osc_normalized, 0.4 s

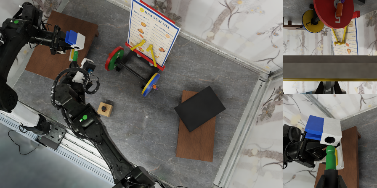R 297 220 281, 71 61 -35, 26 -69 -67, 19. L 383 277 244, 34 -88 -33, 93 37 -2, 14. Camera 203 -118 1022, 16 9 -98, 46 -89 -1

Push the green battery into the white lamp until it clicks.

[0.054, 0.010, 0.017, -0.002, 0.029, 0.010, 1.00, 0.000, 0.000, 0.000, 0.000, 0.000, 0.000, 1.00]
